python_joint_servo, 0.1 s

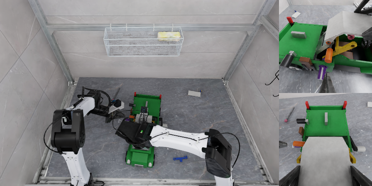R joints 67 114 94 -52 46 67, 282 50 163, 74 -9 -66, -13 -99 -1, 84. L joints -1 111 75 -51 61 87, 357 157 123, 1 -88 -48, -100 -2 1, 0. Camera -111 65 899, 63 0 -78, 0 -100 0
right.servo_j([1.172, 1.990, 1.641, -0.907, 0.810, 1.169])
right.gripper.move(0.084)
left.servo_j([-0.011, 1.943, 1.309, -0.885, 1.058, 1.517])
left.gripper.move(0.000)

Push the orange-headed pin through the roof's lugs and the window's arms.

right.gripper.move(0.043)
left.servo_j([-0.044, 1.937, 1.288, -0.829, 1.055, 1.483])
